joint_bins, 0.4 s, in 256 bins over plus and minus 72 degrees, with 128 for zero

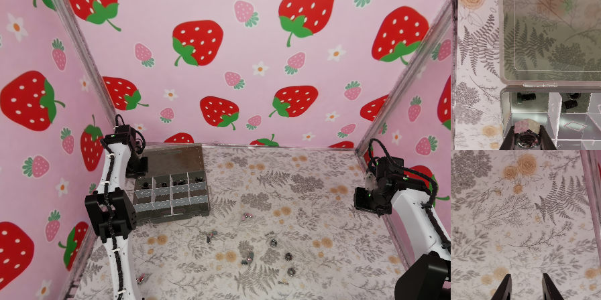R joints -13 94 81 -58 1 0, 357 -394 161, 31 -8 -95, -25 -97 0, 31. L joints 12 141 138 -79 -1 1, 496 415 103, 16 4 -99, 20 -98 -1, 24. Camera -55 53 890, 67 2 -75, 3 -100 0

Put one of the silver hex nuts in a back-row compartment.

128 128 128 128 128 128 84 128 139 132 127 128 128 0
